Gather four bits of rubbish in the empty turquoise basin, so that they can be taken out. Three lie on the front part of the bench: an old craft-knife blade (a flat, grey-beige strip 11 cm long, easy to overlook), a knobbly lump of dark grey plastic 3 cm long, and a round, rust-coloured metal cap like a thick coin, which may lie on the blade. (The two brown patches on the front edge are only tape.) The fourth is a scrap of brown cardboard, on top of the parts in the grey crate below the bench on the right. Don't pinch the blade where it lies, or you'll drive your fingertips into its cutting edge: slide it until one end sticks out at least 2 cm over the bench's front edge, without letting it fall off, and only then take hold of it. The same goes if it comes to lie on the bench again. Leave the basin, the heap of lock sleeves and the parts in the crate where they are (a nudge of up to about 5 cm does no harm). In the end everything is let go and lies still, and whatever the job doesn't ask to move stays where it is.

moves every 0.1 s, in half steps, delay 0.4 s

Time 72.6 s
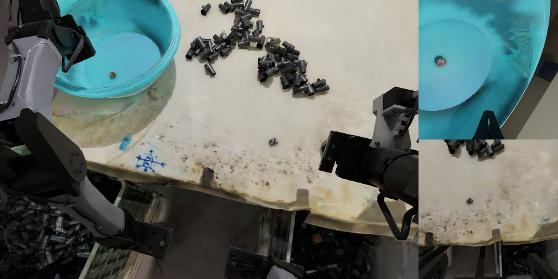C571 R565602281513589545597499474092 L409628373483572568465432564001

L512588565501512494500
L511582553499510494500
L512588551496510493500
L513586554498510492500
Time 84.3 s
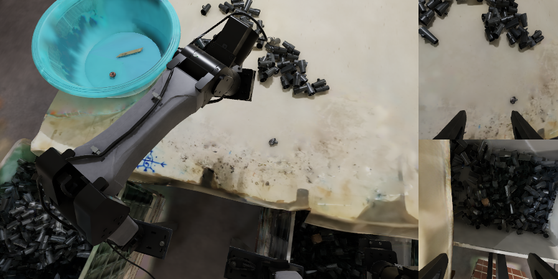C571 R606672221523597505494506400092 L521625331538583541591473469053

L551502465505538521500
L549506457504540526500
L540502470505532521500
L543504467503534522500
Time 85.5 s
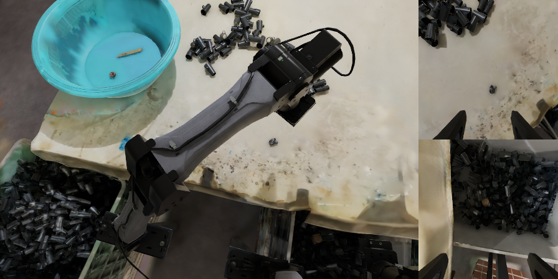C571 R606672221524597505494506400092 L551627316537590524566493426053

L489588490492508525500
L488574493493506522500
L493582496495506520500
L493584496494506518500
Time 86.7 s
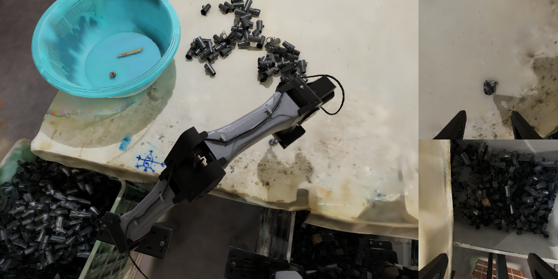C571 R606672221524597505494506400092 L551659310514599507558498419053

L502536500501506506500
L500538498502506508500
L500534498500506508500
L500530498500506508500
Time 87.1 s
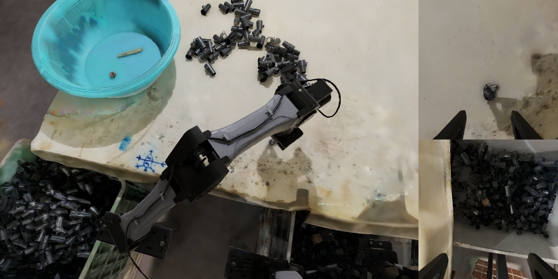C571 R606672221524597505494506400092 L551663310513599507558498419053

L499526496501508506500
L500518498501506506500
L500514498503506505500
L501510498503506503500
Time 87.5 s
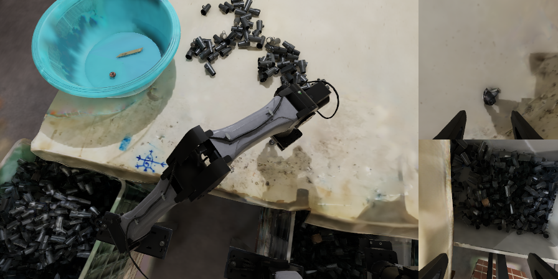C571 R606672221524597505494506400092 L551666310513599507558498419053

L501510498501506504500
L500510498
L500508500
hold
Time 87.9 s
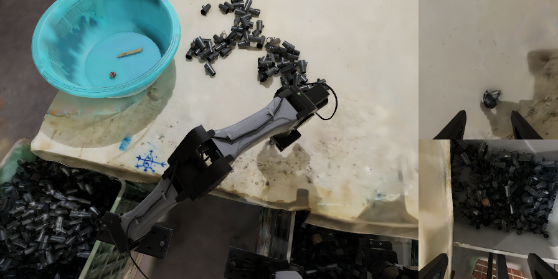C571 R606672221524597505494506400092 L551667310512599506557498418053

L500494502
L502490501
L502492500
L500494500
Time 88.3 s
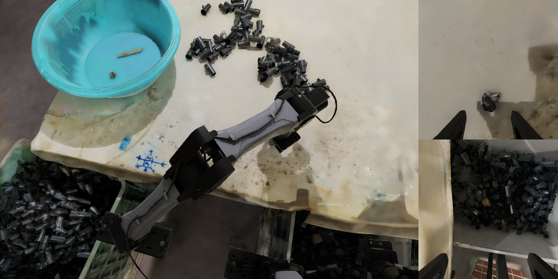C571 R606672221524597505494506400092 L551669310510599506555500417053

hold
hold
L497510497499500502500
L497520497
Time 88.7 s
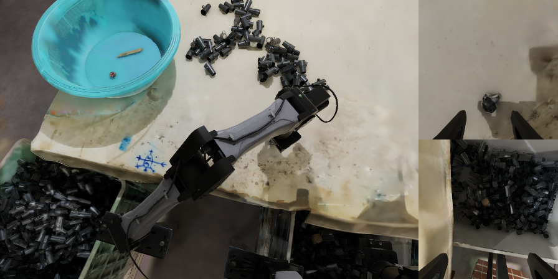C571 R606672221524597505494506400092 L552669310511599507555500417053

L497530495497500505500
L496540491496500507500
L494544491496500509500
L494540493496500507500
L495528497497498505495
L496518499499498502495
L496514499499498502490
L496514499499498502490
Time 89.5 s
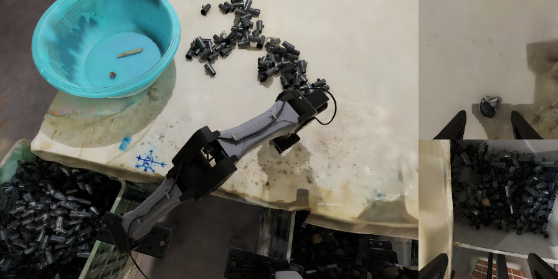C571 R606672221524597505494506400092 L552672310508599505555500416053

L498514499499498502490
L496514499499498502490
L498512499499498502490
L498510499498498500490
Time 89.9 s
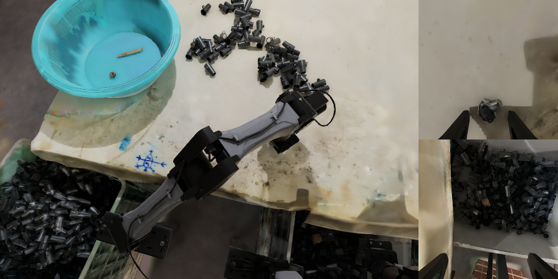C571 R606672221524597505494506400092 L551673309508600505555500416043

L498506500500498500490
L498504500500498500490
L498504500500498500490
L498504499500498500495
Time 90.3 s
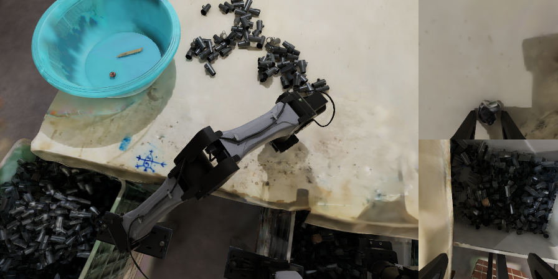C571 R606672221524597505494506400092 L551674309507600505555500416028

L498504499500498500495
L491470504505498495495
L486438510508496490505
L457410527515488484500
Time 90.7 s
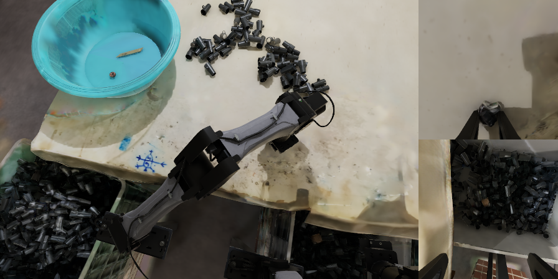C571 R606672221524597505494506400092 L551674309507600505555500416023

L435384547521482476500
L422356568529476468500
L454366573529480466500
L459368576533478465500
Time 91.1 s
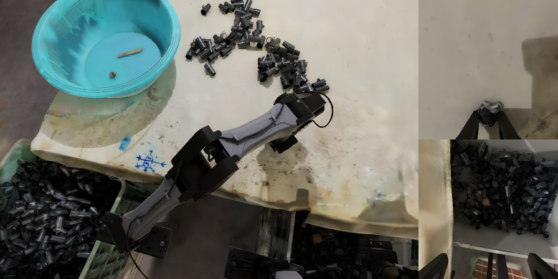C571 R606672221524597505494506400092 L550674308508600505555500417023

L449382570531478468500
L424380568532476470500
L417360580535472465500
L445376571532478470500
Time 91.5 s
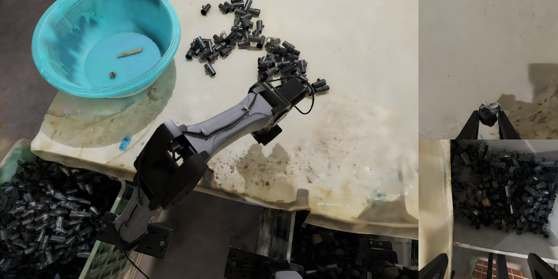C571 R606672221524597505494506400092 L537662315514598514564502423023

L448376566534480469500
L439382562532480472500
L421376565534478469500
L440384558530482472500
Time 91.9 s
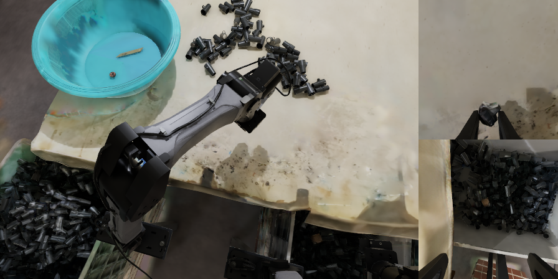C571 R606672221524597505494506400092 L524651323521594525573502432023

L455388550529486474500
L470402538525492475500
L483420525520496481500
L488428517519498483500
